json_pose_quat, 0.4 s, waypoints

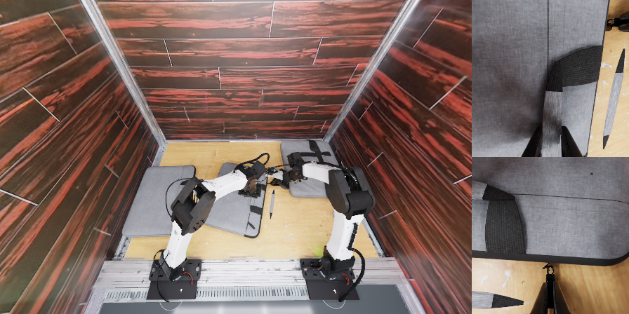R 391 -151 18, 13 57 -81, 98 -18 2, 8. L 311 -30 45, 11 -26 -96, -25 -94 22, 17. Camera -46 59 801, 63 0 -78, -1 -100 -1
{"right": {"position": [0.391, -0.151, 0.018], "rotation": [0.187, -0.730, -0.610, -0.242], "gripper": 0.008}, "left": {"position": [0.311, -0.030, 0.045], "rotation": [0.122, 0.983, -0.120, 0.070], "gripper": 0.017}}

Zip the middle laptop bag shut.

{"right": {"position": [0.352, -0.140, 0.018], "rotation": [0.233, -0.731, -0.564, -0.306], "gripper": 0.000}, "left": {"position": [0.311, -0.026, 0.037], "rotation": [0.111, 0.984, -0.117, 0.072], "gripper": 0.000}}
